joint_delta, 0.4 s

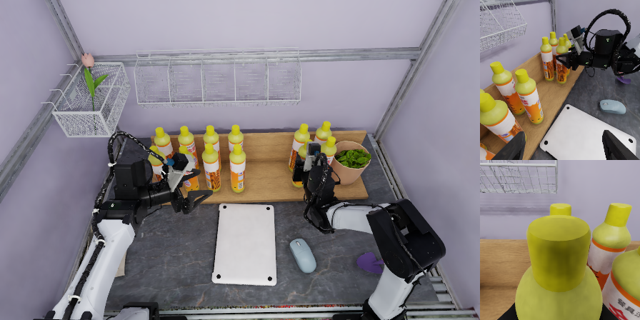R joints 23 103 47 50 22 2, 481 -169 190, 100 1 -9, 1 -100 1, 46. L joints -2 65 55 -21 55 27, 302 152 293, 46 -84 -29, -88 -48 1, 75. Camera -118 55 898, 64 -1 -77, -1 -100 0

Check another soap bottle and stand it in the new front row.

R501519493531502499521 L500500500500500500501
